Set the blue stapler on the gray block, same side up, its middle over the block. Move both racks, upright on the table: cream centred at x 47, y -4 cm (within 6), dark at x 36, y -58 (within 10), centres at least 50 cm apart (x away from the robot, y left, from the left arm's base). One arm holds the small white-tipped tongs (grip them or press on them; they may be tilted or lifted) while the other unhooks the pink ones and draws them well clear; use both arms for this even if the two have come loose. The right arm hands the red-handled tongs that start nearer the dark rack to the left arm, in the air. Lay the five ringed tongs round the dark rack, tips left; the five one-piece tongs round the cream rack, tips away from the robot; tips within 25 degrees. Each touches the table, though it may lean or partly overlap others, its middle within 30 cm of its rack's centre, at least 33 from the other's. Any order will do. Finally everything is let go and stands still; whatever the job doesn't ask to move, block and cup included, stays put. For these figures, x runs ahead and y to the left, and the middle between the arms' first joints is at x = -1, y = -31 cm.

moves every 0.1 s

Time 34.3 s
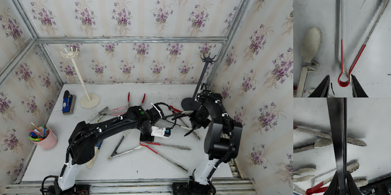C549 R573699359485599493568505427011 L509696346523597501491503400036

R513489490499521499490
R509489492500515499490
R508489492500513499490
R509489492500513499490
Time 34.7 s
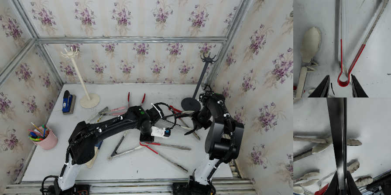C549 R575699358485599493556503417011 L509696346522597500491503400036

R510489492500514499490
R511490491500515499490
R508490492500512499490
R506489493500508499490
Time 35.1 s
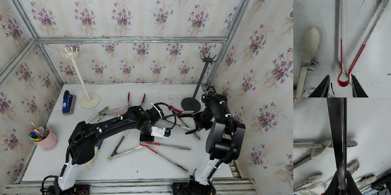C549 R577699357484599494547502411011 L509696346522597500491503400036

R504489494501505499490
R503489495501503499490
R503489495
R503489495
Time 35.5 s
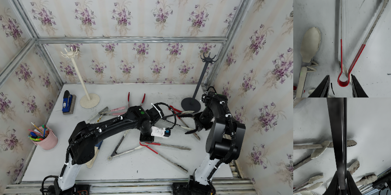C549 R577699357484599493544501410011 L509696346522597500491503400036

R503489496
R503490497
R502494499
R501498501
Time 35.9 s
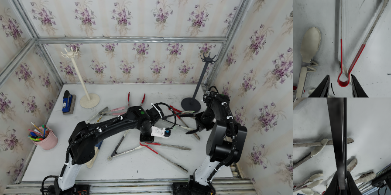C549 R577696355484599494543502410011 L509696346522597500491503400036

R501499502
R501499502
R501499503
R501499502
R501500502
hold
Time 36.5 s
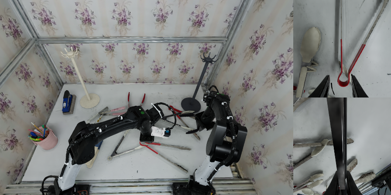C549 R577696356485599495543502410011 L509696346522597500491503400036

hold
L506513500
L513527500500498500500
L512527500
L513536499
L513537500
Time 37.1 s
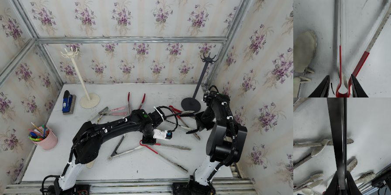C549 R577696356485599495543502410011 L512704346522598500491502400036

L512537501
L510536501
L508530501
L508523502
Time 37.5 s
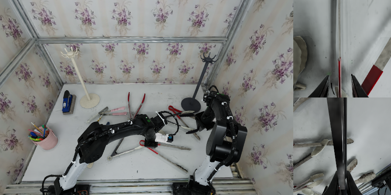C549 R577696356485599495543502410011 L515714346522597500492502400036

L505516502
L503511500
L500508499501499501464
L499507499500499501464
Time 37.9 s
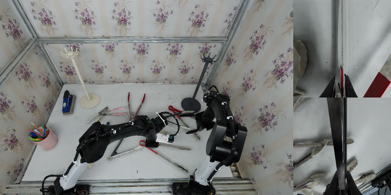C549 R578696356485599495543502410011 L517715346524597500492503400009

L498507499500499502485
L497507498
L497507499
L497507499
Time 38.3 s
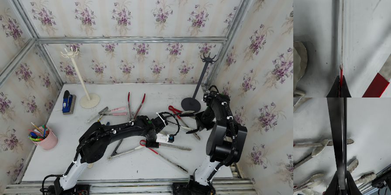C549 R578696356485599495543502410011 L517715346524597501492503400003

L497491499
L497476499
L498468499
L499455500
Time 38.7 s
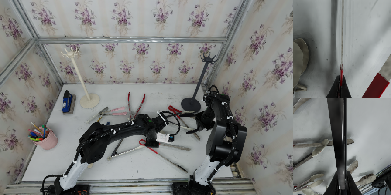C549 R578696356485599495543502410010 L516712346521598501493502400003

L501447501
L501448500
L492448497500497498497
L482451494499494500497
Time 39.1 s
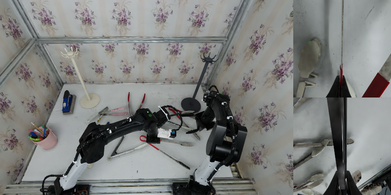C549 R578696356485599495543502410010 L516702346520598501494502400003

L468458491499489500497
L460457492500485498497
L461460493502484497497
L462466497503482496497
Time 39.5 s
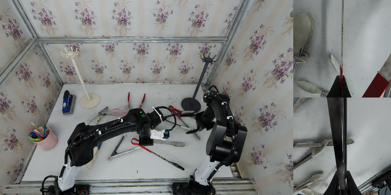C549 R578696356485599495543502410010 L504696341515599500505499400003

L461472500503480496497
L461477500503481496497
R497503486 L463475502503480495497
R493506471500502500490 L465474502504480495497
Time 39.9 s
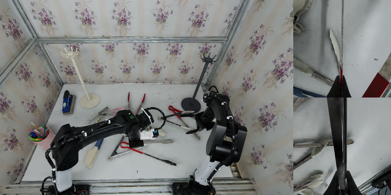C549 R577697355485599494543501410010 L490695338511599502523499403003

R490509459 L464475501505480495497
R490504455502504500490 L463477500505480495497
R492503459504504499490 L461478499505480495497
R492505460503505499490 L462479500505480495497
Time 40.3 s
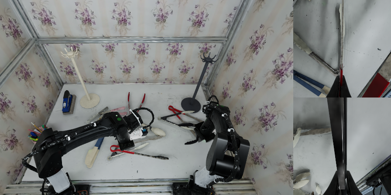C549 R574700340485599494540501409010 L476693335509599505540501409003

R491507459502504500490 L462480501505480496497
R491508459502504500490 L463481500505481496497
R491509458502504500490 L463483500505481496497
R490510458501504500490 L460485499505480496497
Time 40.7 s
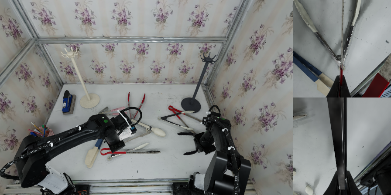C549 R571703326485599496537502407010 L464692333508599508556502417003

R489512458501504500490 L458486498505479497497
R490512463500503500490 L462486499504481497497
R493521474 L461487498505480498497
R496529484 L459489497505479498497
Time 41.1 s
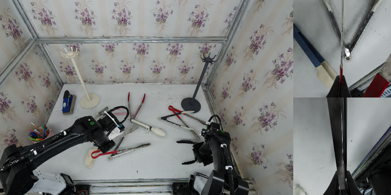C549 R568707316485599497535502406010 L452691332506599512571504430003

R498529492 L464491497504482498497
R500529498 L462491498505480498497
R502529503503501499490 L460493498505479498497
R501524503 L466493498505482498497
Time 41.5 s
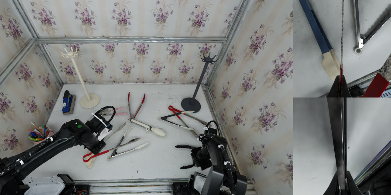C549 R568716314484599495534500406010 L439691330503599515584505446003

R501520503 L464494498506481498497
R502517504 L463495499506480498497
R501513502 L470495500506483499497
R500509500 L469496501506482499497
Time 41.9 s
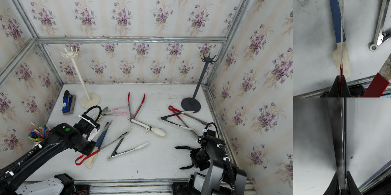C549 R568721315485599496534501406011 L429692329500598517593506463003

R500504499 L466498501507480498497
R500504499501500500520 L458502501508476498498
R500504499501500500520 L458501502510475498497
R499504499501500500516 L462501505511476498498
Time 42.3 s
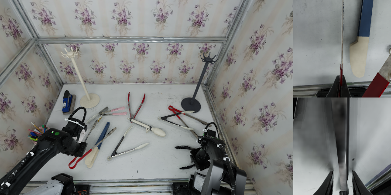C549 R569721316485599498533503406029 L416695326496598519599507487003

R498503496 L462502507511476498498
R500487497 L464502508512477498498
R502470499 L465502509512478498498
R502467500 L475498510511485498498
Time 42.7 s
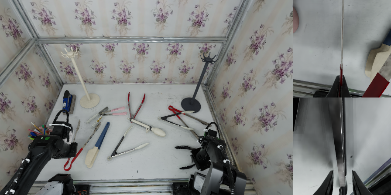C549 R569720315485599498533503405029 L405699325492597522599506512003

R500461499 L475498510512485498498
R497459494496498502500 L473499511513485498498
R496467492495498502500 L477498510512488499498
R483473496496496501500 L476497511512488499498
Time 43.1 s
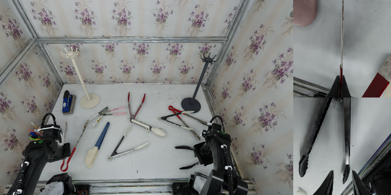C549 R570708318486599501532505406029 L397702324488596524594504533003

R471482496496494501500 L477496512512489499498
R468483499497494501500 L476497511512488499498
R473484502499498501500 L484494511511494501498
R477487502499500501500 L492491512510499501498
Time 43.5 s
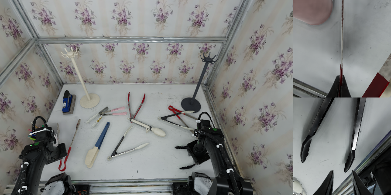C549 R561704318486599497542503409029 L391704324487595527589500545003

R480489502 L496490512508501502498
R482490501499501501500 L497489511508501502498
R486490502499501500500 L497490510507501502498
R488491501 L497490509507501502498
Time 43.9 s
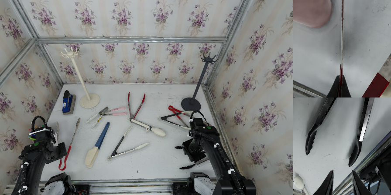C549 R556702320487599498544504410029 L390704325486595529589499545003

R489492501 L497491508506501501498
R490493500499501500500 L498493506504501501498
R490493500499500500500 L498495504
R492493500 L499496503
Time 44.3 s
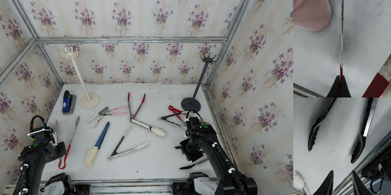C549 R553702320487599497544504410029 L390703327486594532590498544003

R495493501 L499496502
R497494500 L499496502
R498495499 L499496502
R498495499 L499497502
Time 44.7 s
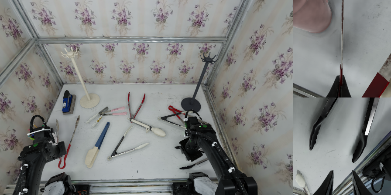C549 R553701320487599498544504410029 L390702327486593533590498544003

R498495499
R498496499
R499497498
R499499498
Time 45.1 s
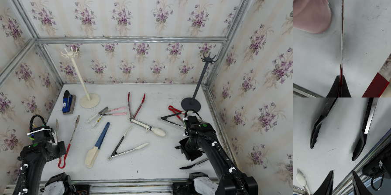C549 R552700320487599497544503410029 L390702327486593533590498544003

hold
hold
hold
hold
R486500505501497500513 L500511499
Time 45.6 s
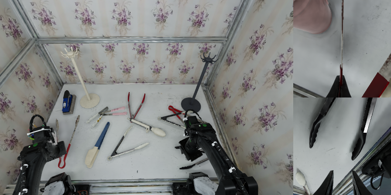C549 R552700320487599496544502410032 L390702327486593534590498544003

R472501510501494500513 L500523499
R461502515502492500507 L500534499
R472502514503497500500 L501531496
R471502516504498500500 L501527498
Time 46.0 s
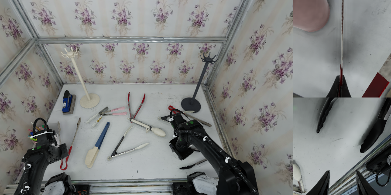C549 R542700322488599493554501416042 L390709327486593534590498544003

R468501518504498500500 L499526501
R460502521504495500500 L500532499
R471502517504497500500 L501526498
R471502517504497500500 L500519499
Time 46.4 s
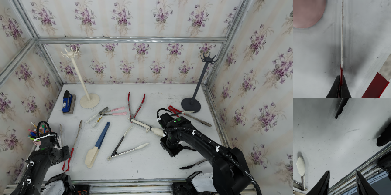C549 R531701325489599493560501420042 L390716327486593533590498544003

R469502517504496500500 L500516500
R461502520504494499500 L500518499
R472502516504496500500 L502517496
R472502517505496500500 L502513495
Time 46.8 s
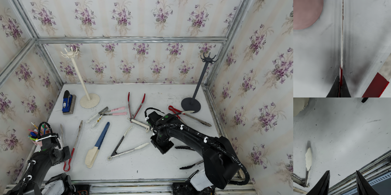C549 R520701329489599493565502424042 L389718328486593534590498544003

R470502517504496499500 L501508496
R462503521504494498500 L502508494
R471503516504495499500 L503509493
R473503516504495499500 L503509492498500499528
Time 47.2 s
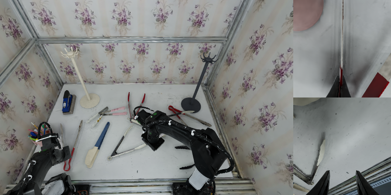C549 R509702332490599493570502429042 L389719328485593535590498544007

R471502516504494498500 L502508493498500499528
R463502519504492498500 L501504496499500499519
R474504512502494497500 L502503496
R477504511502494497500 L502503496
